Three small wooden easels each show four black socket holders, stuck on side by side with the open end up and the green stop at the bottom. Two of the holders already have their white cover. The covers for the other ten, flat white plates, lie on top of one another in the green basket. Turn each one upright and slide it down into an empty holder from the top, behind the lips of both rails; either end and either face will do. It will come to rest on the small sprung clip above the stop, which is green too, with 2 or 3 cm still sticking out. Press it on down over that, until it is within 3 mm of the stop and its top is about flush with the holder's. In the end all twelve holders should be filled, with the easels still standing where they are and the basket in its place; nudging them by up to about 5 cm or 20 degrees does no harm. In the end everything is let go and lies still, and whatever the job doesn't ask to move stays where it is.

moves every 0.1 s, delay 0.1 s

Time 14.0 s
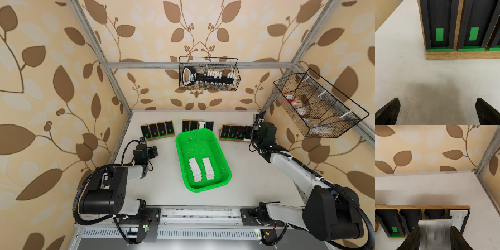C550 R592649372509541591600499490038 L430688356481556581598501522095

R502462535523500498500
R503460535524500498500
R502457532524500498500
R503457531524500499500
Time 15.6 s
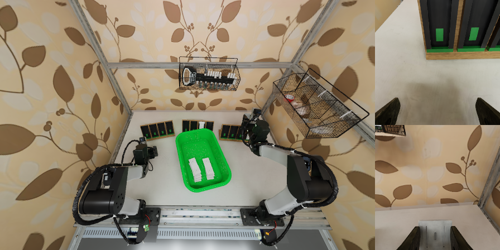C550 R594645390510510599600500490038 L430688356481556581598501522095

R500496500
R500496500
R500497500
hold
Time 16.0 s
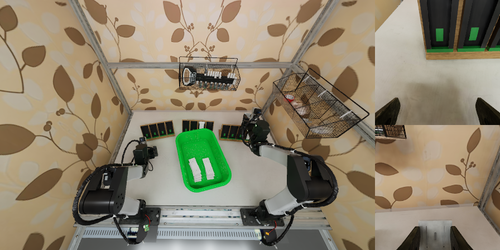C550 R594644390510508599600500490038 L430688356481556581598501522095

hold
hold
R500505500
R500509501
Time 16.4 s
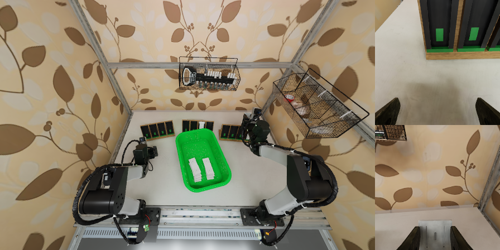C550 R594644390510507599600500490038 L430688356481556581598501522095

R500512501
R501513501
R501511500
R500510500
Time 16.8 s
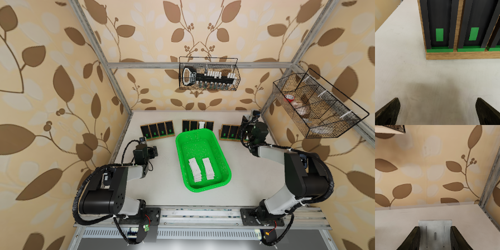C550 R594648391510509599600500490038 L430688356481556581598501522095

R500514496
R500520493
R500519493
R499513494
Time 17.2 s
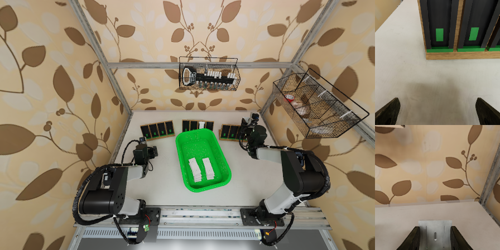C550 R594653389510508599600500490038 L430688356481556581598501522095

R499511495
R499513495
R499512496
R499509497
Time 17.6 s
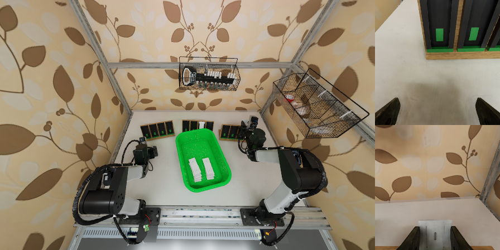C550 R594657387509507599600500491038 L430688356481556581598501522095

R499506498
R499506498
R499507497
R499509497
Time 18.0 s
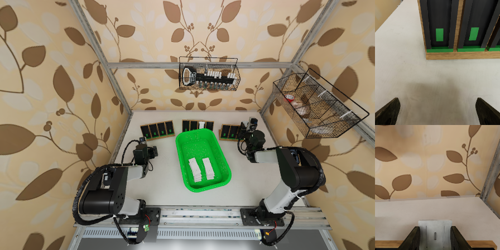C550 R594659386509507599600500491038 L430688356481556581598501522095

R498508497
R499506499
R499502500
R499502500
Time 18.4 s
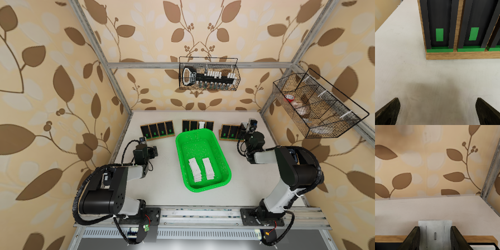C550 R593661386509507599600500491038 L430688356481556581598501522095

R499502500
R499502500
hold
R500502500
R501502500
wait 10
R500501500500500500516
R500501500500500500516
R500500500500500500510
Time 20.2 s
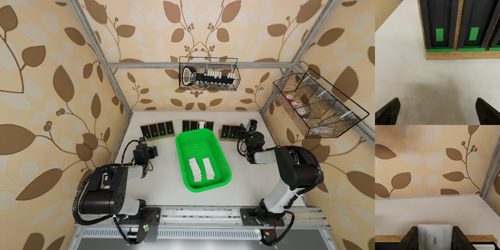C550 R594662386510507599600500490048 L430688356481556581598501522095

R499497500
R498496500
R498496499
R498482502493499501500
R498467504485499502500
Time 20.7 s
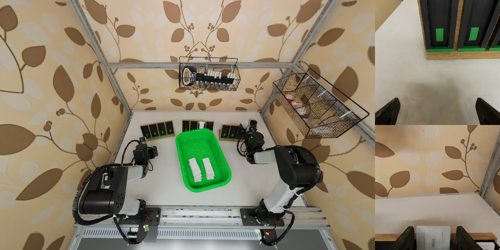C550 R594663386510509599599500490053 L430688356481556581598501522095

R498459505482500502500
R498462504481500503500
R498493499481500502470
R498519495482500502470
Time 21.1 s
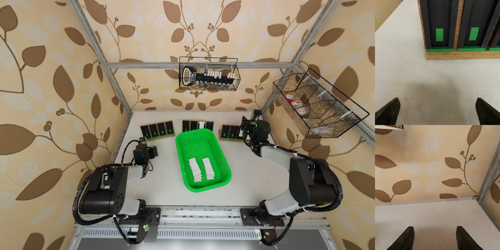C550 R594646388510517598599500490046 L430688356481556581598501522095

R499523494486500502484
R499509496493500502500
R498500499
R498495500
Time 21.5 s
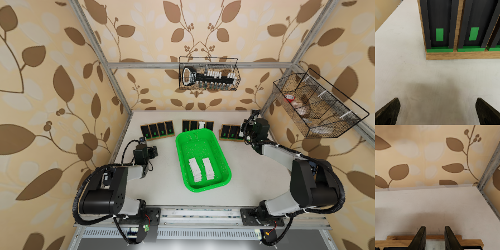C550 R594653387510531594599499490024 L430688356481556581598501522095

R499502507
R499510512
R499517511
R499523507
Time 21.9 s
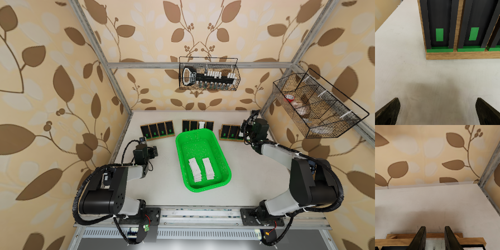C550 R594656387510534594599500489024 L430688356481556581598501522095

R499519500504499500500
R499518495504499500500
R499517495
R499521495
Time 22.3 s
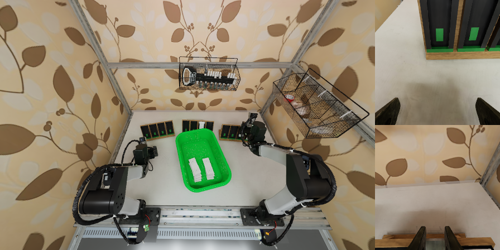C550 R594660388510530595599500489024 L430688356481556581598501522095

R498524494
R498527493
R498525494
R498520495
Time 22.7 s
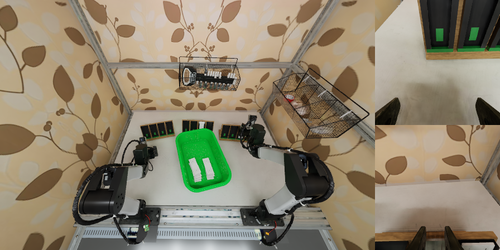C550 R594663387510530595599500489024 L430688356481556581598501522095

R498519495
R498520494
R498522494
R498522494
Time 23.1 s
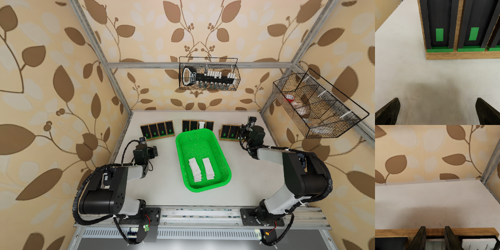C550 R594664386510528595599500489024 L430688356481556581598501522095

R498522494496499500500
R498522494496499500500
R498522495495499500500
R498523495495499500500
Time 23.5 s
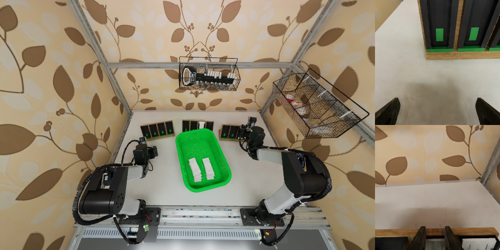C550 R594664386510526596599501489024 L430688356481556581598501522095

R498523495495499500500
R498522494494499500500
R498522495493499500500
R498521495492499500500
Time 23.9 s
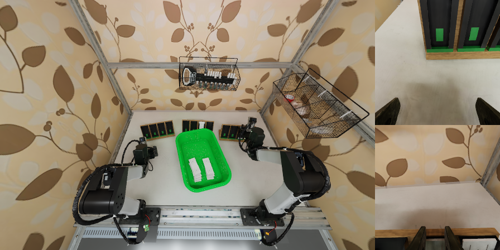C550 R594664386510524597599501489024 L430688356481556581598501522095

R499521495492500499500
R499508496492500499500
R499495497492500499500
R493478492490499499500
R486460488488498499500
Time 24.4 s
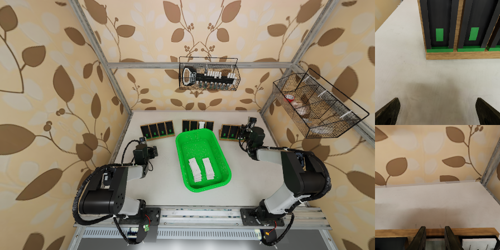C550 R594664386510527596599501489024 L430688356481556581598501522095

R476459480487496499500
R472458477489496499500
R471462473491497499500
R482468481495500499500
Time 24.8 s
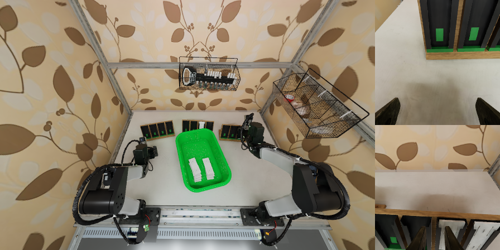C550 R585661379504545589600498496024 L430688356481556581598501522095

R482467482496500499500
R481463482496501499500
R474456478496499500500
R481454485
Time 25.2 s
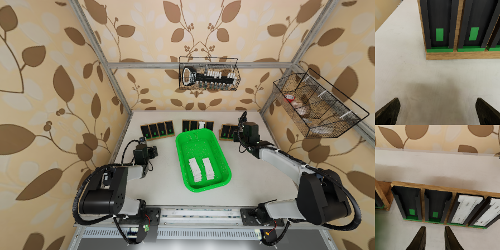C550 R576662370502560580600495501024 L430688356481556581598501522095

R483456484500501501506
R482461481497501500506
R474460477495500501500
R481460484
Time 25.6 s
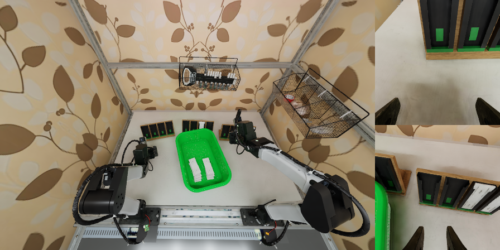C550 R567659363500569572600494506029 L430688356481556581598501522095

R483465482498501501507
R482468479496501501507
R473466476495499501500
R481469485
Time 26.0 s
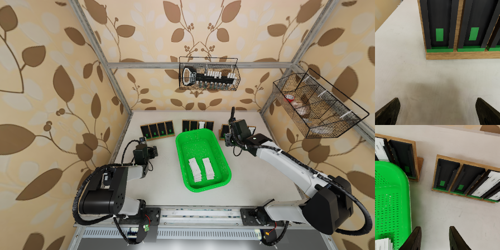C550 R559656355498577564599494511035 L430688356481556581598501522095

R482480484496501501507
R481487481493501500507
R472486478491500500500
R479481486496500502500
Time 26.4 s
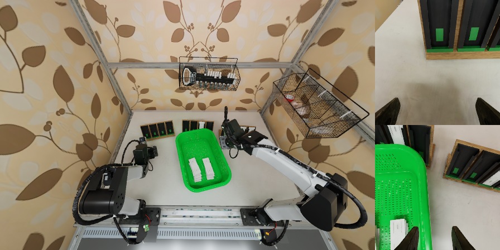C550 R551656347497584554599494515041 L430688356481556581598501522095

R482487485496501502507
R481493483494500503507
R472498480492498503500
R476494486495498504500
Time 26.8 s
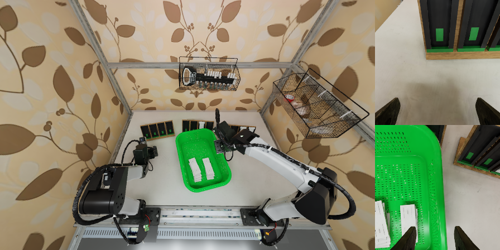C550 R544658340499590544598493517048 L430688356481556581598501522095

R478499488495499504507
R479502490496500505507
R476505490496499505500
R477504491496499506500
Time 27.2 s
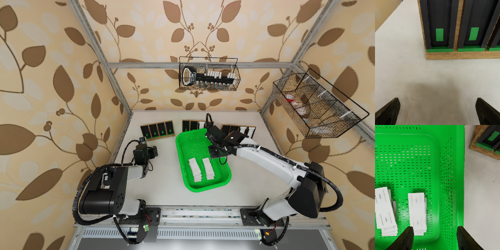C550 R538665334499594534598493521054 L430688356481556581598501522095

R482503494498499506500
R486502497499500505500
R488501499500499505500
R488500501501499505500
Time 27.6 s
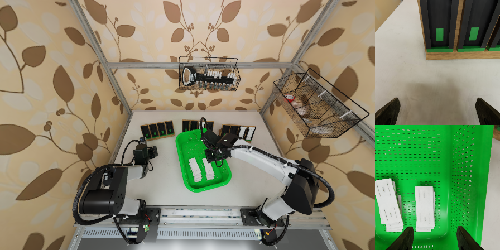C550 R535670330499596527597495522054 L430688356481556581598501522095

R488498503502499505500
R488497504502499505500
R488497504502500505500
R488497504502500505500
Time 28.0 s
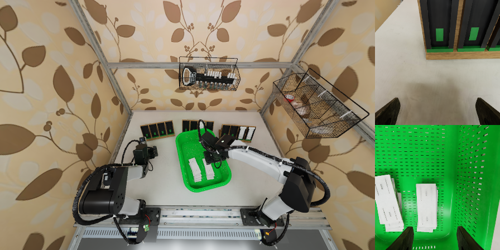C550 R534673329499597524597495523054 L430688356481556581598501522095

R489496503503499505500
R490493504504499506500
R491490505504500506500
R491488507504500506500
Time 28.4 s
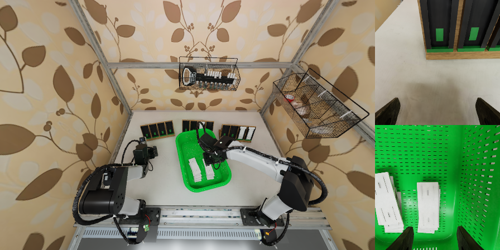C550 R533675328499598522597496523054 L430688356481556581598501522095

R491486508505500506500
R491486508505500505500
R491486508505500505500
R492486507505500505500
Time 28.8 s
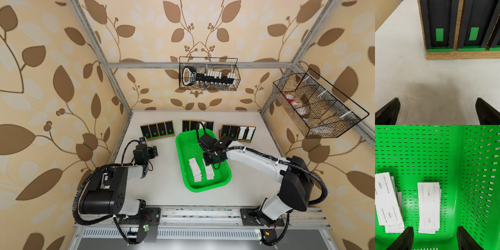C550 R533676328498598522597496523054 L430689356481556581598501522095

R493487506504500504500
R494488505504500504500
R496489504503500503500
R498492502
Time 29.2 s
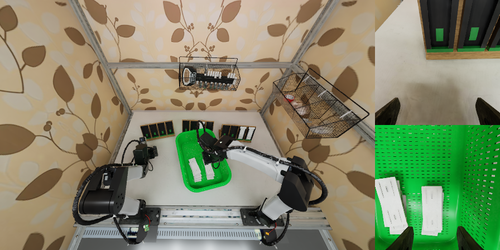C550 R531674330496597525597498523054 L430689356481556581598501522095

R500496501
R501499500
hold
hold
